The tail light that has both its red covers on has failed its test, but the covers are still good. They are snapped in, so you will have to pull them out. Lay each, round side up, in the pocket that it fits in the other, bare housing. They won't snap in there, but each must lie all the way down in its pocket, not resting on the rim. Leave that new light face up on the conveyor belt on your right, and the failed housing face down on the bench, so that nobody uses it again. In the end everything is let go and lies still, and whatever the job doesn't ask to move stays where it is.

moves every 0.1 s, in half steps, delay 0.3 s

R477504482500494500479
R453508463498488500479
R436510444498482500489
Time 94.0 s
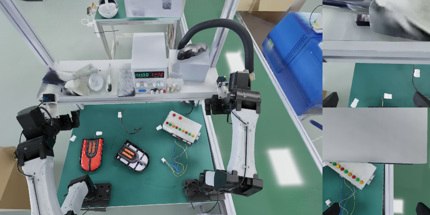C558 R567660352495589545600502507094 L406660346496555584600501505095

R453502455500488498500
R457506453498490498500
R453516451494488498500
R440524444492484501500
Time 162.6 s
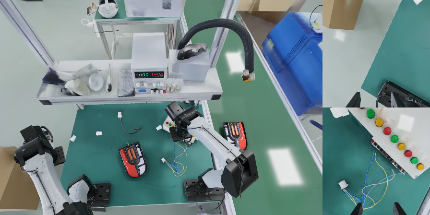C558 R527701334499599511597498525039 L388694301468594506587527542039

R423492491506504500500
R435492494506504500500
R439494494506506500500
R433494492508506499500
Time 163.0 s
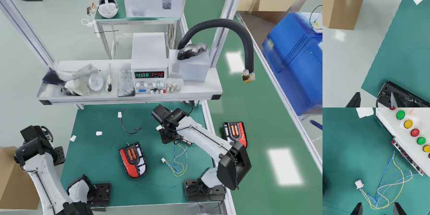C558 R515702332499599510596498528039 L388694301468594506587527542039

R421496487508504499500
R435496490508504499500
R439498492508506501500
R435498490510506501500
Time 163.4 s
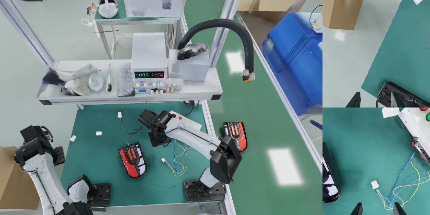C558 R504702328499600510595498530039 L388694301468594506587527542039

R419500485510504501500
R433500488510504501500
R435502490510504501500
R435504488512504503500
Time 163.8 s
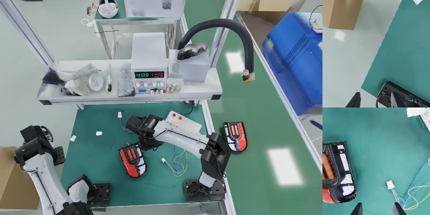C558 R493704324500599510595497532039 L388694301468594506587527542039

R419506483512502503500
R435506486510504503500
R435510490510504503500
R435514490512504501500
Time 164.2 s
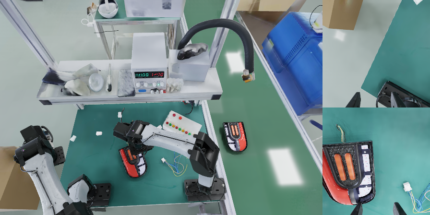C558 R482705320499599512594497534039 L388694301468594506587527542039

R429516489514504501500
R435516486512502501500
R454518497512504501500
R466518508510506503500
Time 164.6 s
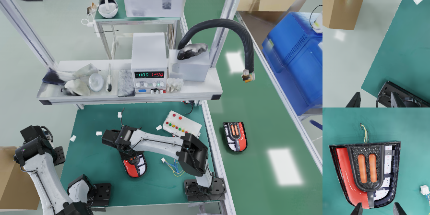C558 R471709316499599513594497535039 L388694301468594506587527542039

R475518512510506503500
R477516510510504503500
R479514509510502501500
R478514507510502501500
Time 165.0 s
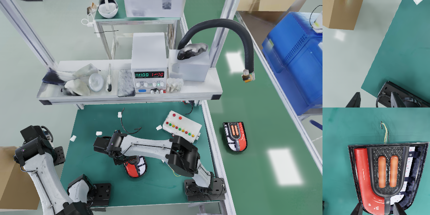C558 R464713314499599514593496536039 L388694301468594506587527542039

R481514509510502501500
R481512509510502501500
R481508509510502501500
R483504509508504501500
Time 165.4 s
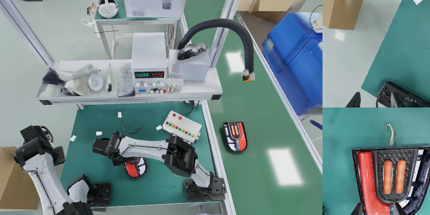C558 R463716313499599515593495536039 L388694301468594506587527542039

R485500509508504501500
R489496509508504503500
R491496509508502501500
R493496509508502501500
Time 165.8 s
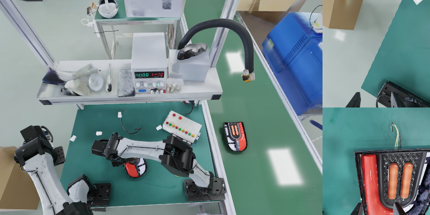C558 R461718313499599516593495536039 L388694301468594506587527542039

R493496509508502501500
R493496509508502501500
R493496509508502501500
R495496508508502501500
R495496508508502501500
R494496506506502502500
R496496506506502500500
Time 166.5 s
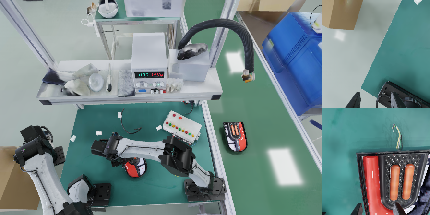C558 R461718314499599516593495536039 L388694301468594506587527542039

R496496504506502500500
R496496504506502500500
R496496504
R496496506
R496496506
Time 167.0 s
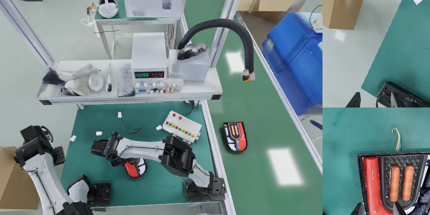C558 R460718314499598517593495536039 L388694301468594506587527542039

R498498504
hold
R500506502502502498490
R502514502502502496490
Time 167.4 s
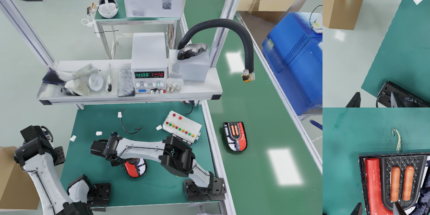C558 R460717314498598518593495536039 L388694301468594506587527542039

R502514502502502496494
R502518502502502494500
R502518502
R502518502502500494500
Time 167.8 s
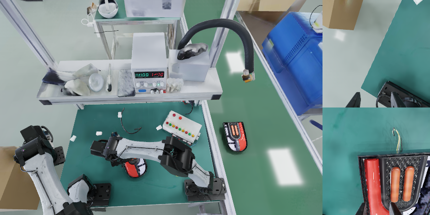C558 R460718314499598518593494535030 L388694301468594506587527542039

R502510502
R500504502
hold
hold
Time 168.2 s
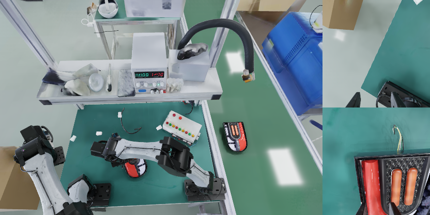C558 R460721314501598518593492535029 L388694301468594506587527542039

hold
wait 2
R504506502
R504512502500502496500
R504512500
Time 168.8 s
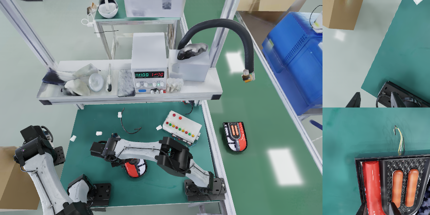C558 R460721314502598518593492535029 L388694301468594506587527542039

R506516500
R506516500498500496500
R504512500
R504510500
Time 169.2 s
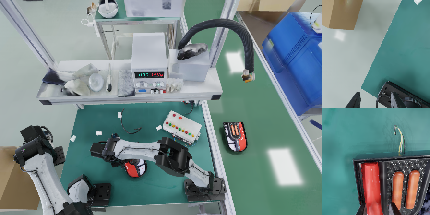C558 R460722314503598518593490535029 L388694301468594506587527542039

R504504500
hold
R504502500
hold
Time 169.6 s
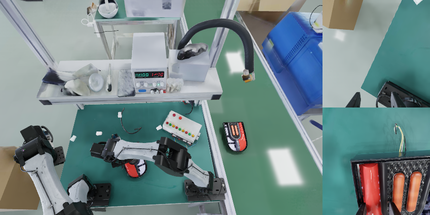C558 R460723314504598518593490535029 L388694301468594506587527542039

R504502500
R504502500
hold
R504502500
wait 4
R502502498
hold
R500502498500500500470
R498502496500500500470
R502502498500500496485
R500502498502500496485
R496502500502500498485
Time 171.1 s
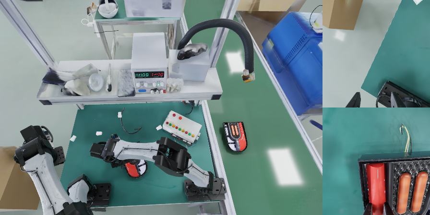C558 R460723314503598518593491536015 L388694301468594506587527542039

R494500498
R494492498
R492482501502500504490
R492470501503500508490
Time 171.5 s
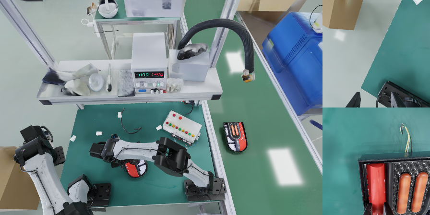C558 R459724314503598518593490536015 L388694301468594506587527542039

R490460501505500510490
R488444501505500516490
R486430501505500520490
R484412501508500524490
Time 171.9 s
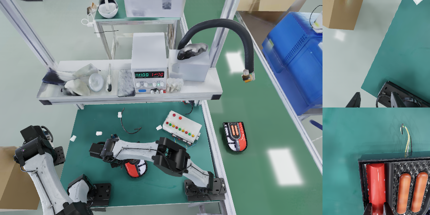C558 R459724314504598518593490536015 L388694301468594506587527542039

R484398501508500528490
R515384511504502526490
R547378521500506524490
R572400527497506516490
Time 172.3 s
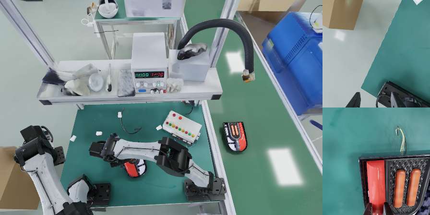C558 R459719314500598518593493536015 L388694301468594506587527542039

R586428532495506508490
R586454528494504504490
R561474516494500502490
R561476514494498504490
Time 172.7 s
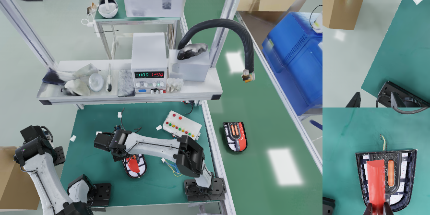C558 R466704317491598519595502532015 L388694301468594506587527542039

R563472518496498506490
R576470523496500506490
R557470520499500508490
R559474518499498508490
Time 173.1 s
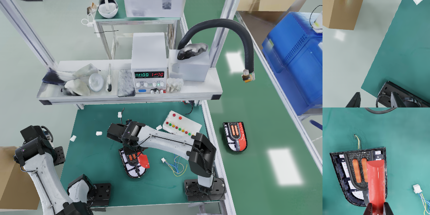C558 R478701321494599516596501529015 L388694301468594506587527542039

R565482516498498506490
R577484519496498504490
R559480518498500506490
R559482516500498506490
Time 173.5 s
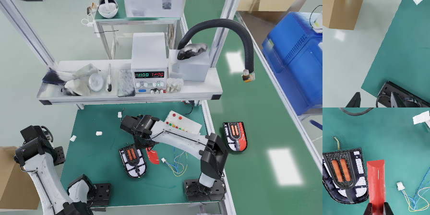C558 R490699325495599514596502526015 L388694301468594506587527542039

R563486512500498506490
R577490513
R561486512500498506490
R561488510502498506490
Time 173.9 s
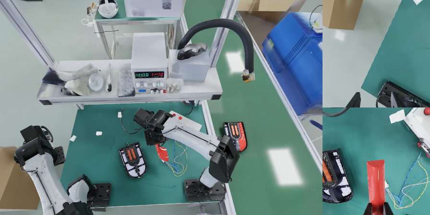C558 R501698329496599512597501523015 L388694301468594506587527542040

R563492510502498506490
R577496511
R561492512502498506490
R559492508504496506490
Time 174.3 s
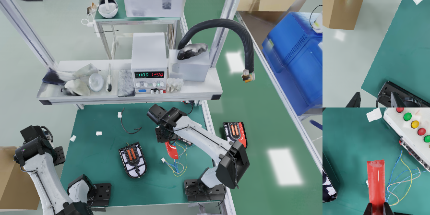C558 R513698331496599511598501521015 L388694301468594506587527542040

R563496508504496504490
R575498507504498504490
R557494508504498506490
R555494506506496506490
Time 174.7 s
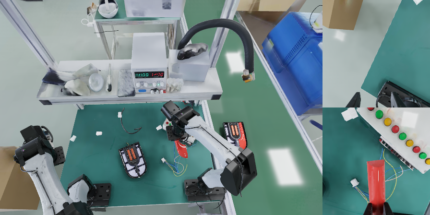C558 R526699333497599510598501517015 L388694301468594506587527542040

R561496506504496504490
R569498507506496504490
R575496509506498504490
R575498507508496503490
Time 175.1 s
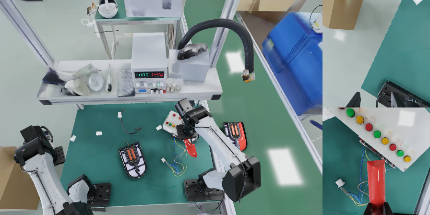C558 R537699334497599510599501514015 L388694301468594506587527542040

R567498508508494501490
R567498510508494501490
R569498513510494501490
R567500514510494501490
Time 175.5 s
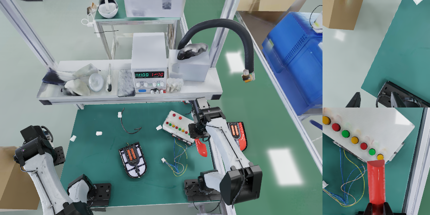C558 R552700335498599510600501508015 L388694301468594506587527542040

R569502519508494501490
R570502525508492499490
R576504531508494499490
R550496533512492499490
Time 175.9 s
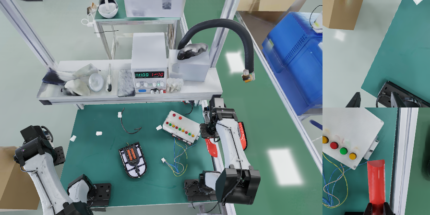C558 R565700336500599510600500504015 L388694301468594506587527542040

R551492541516492499490
R559492548516494499490
R576496553514498499490
R563494548512498497490
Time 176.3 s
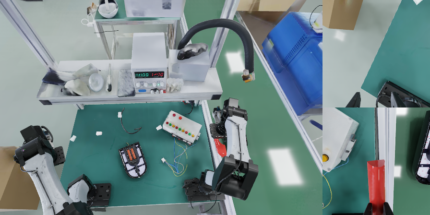C558 R576703336500600508600500502015 L388694301468594506587527542040

R561498548514496497490
R563504548514496497490
R567510550512498497490
R563508548512500497490
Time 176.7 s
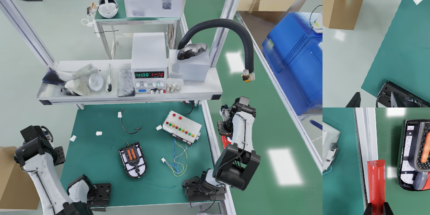C558 R587705341500600508600500500015 L388694301468594506587527542040

R545510543512498497490
R533510538512496497490
R524514532512498497490
R520512529512498499490
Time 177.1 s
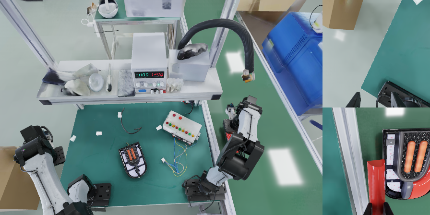C558 R596709345500600507600500499015 L388694301468594506587527542040

R518510527512498499490
R513510521510498499490
R511512519508498499490
R509512517508500501490
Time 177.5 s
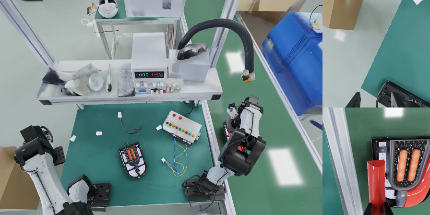C558 R599712347501600508600499499015 L388694301468594506587527542040

R509516515506500502490
R507512514506500502490
R503506512506498502490
R501502512508498501490
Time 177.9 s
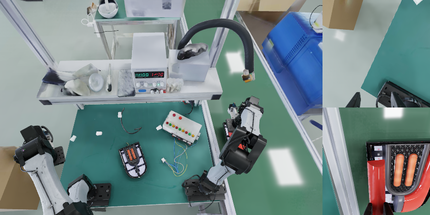C558 R601714348501600509600499499015 L388694301468594506587527542040

R501500510508498501490
R501500510506498502490
R501500508506498502490
R501500508506500502490
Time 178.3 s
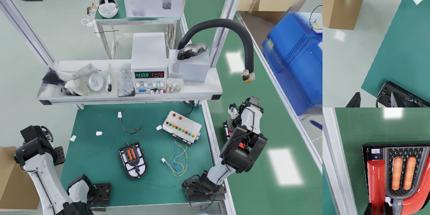C558 R602715349501600509600499499015 L388694301468594506587527542040

R501500510506500502490
R499498510508500501490
R501498510506500502490
R499500510506500502490
R499498510506500502490
R501498510508500501490
R501498510508500501490
R499502510508496503490
R495506510508492505490
R495512508507492508490
R495516508503494508490
R495516508502496506490
R497516508502498506490
R497514508502498506490
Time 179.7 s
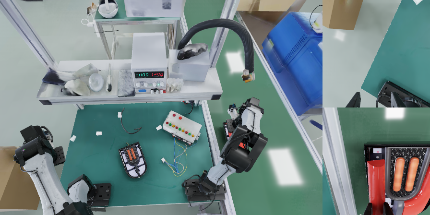C558 R601716349499600509600501501015 L388694301468594506587527542040

R497512508502498506490
R497508508
R497502510506498502490
R499498510506498502490
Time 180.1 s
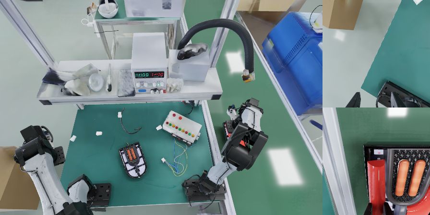C558 R601719349497600507600503502015 L388694301468594506587527542040

R499498510506498502490
R497498510506498502490
R497498510506498502490
R497498510506498502490
R499498508506500502490
R499498508506500502490
R499498508506498502490
R497498508506498502490
R498498506506500502490
R498498506
R498498506
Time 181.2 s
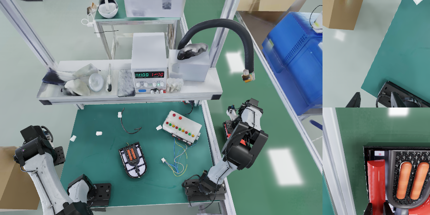C558 R601720349496600506600504502015 L388694301468594506587527542040

R498498506
R498498506
R498498504
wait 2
R500496502
hold
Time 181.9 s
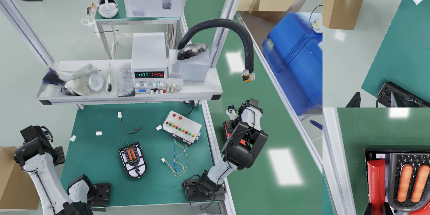C558 R601720349495600508600504502015 L388694301468594506587527542040

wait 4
R500502498498500500490
R500510498496498502490
R498512496
R498518496494498504490
R506516498494500500490
R512516499496500496490
R514514499496500494490
R516512499495500492490
R514514497494500494490
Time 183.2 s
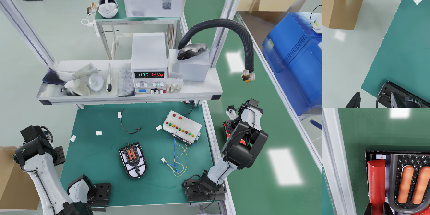C558 R601721350495600508600505502015 L388694301468594506587527542040

R512514495494500494490
R506512504498500498490
R501512510502502504490
R499510514504502504490
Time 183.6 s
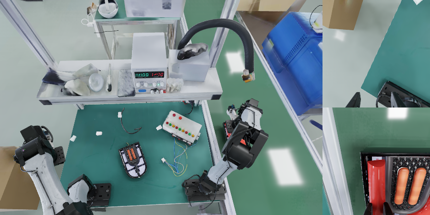C558 R602721350497600509600503502015 L388694301468594506587527542040

R499510516504502506490
R499510516504502504490
R499510518504502504490
R499512516
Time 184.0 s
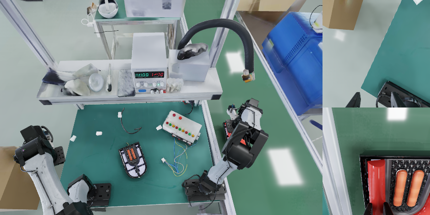C558 R602721351497599511600503502015 L388694301468594506587527542040

R499512516
R499514510500500504490
R498518504496498504490
R498518504
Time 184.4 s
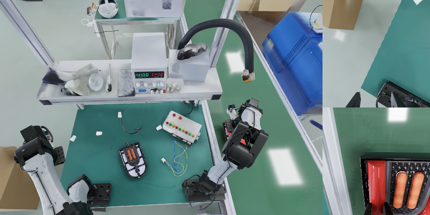C558 R602721352496599511600503502015 L388694301468594506587527542040

R496516504
R496516506
R498514506
R500510506
R500510506
R500510506
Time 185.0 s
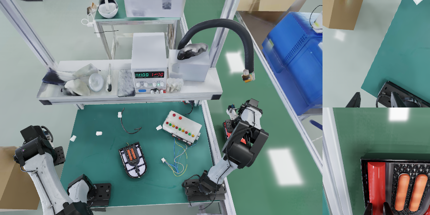C558 R602722352495599511600504502015 L388694301468594506587527542040

R500510506
R498510506
R500510506
R500506506
R500502506
R500502506
R502502506
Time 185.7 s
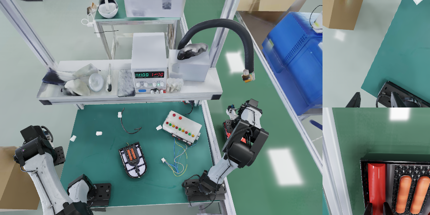C558 R602723352495599510600505502015 L388694301468594506587527542040

R502502506
R502502506
R500502506
R500502506
R502502506
R502502506
R502502506
R500500504500500500514
R502498500500500500508
R502494502502500498506
R502492502
R502476506508500495500
R505458508511500491500
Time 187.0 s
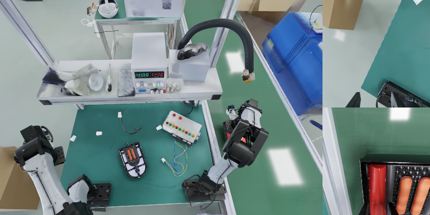C558 R602723352494599510600505502023 L388694301468594506587527542040

R506428502521500485500
R508402495529500480500
R507394482531500478500
R504402468529500480500
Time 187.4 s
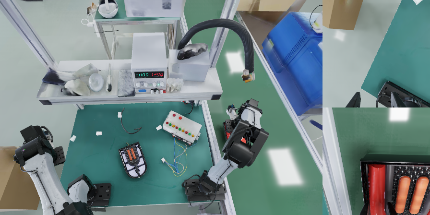C558 R602721352496599512600504502022 L388694301468594506587527542040

R500444470515500489500
R497476480506498496500
R495506490498498502500
R493518492494498504500
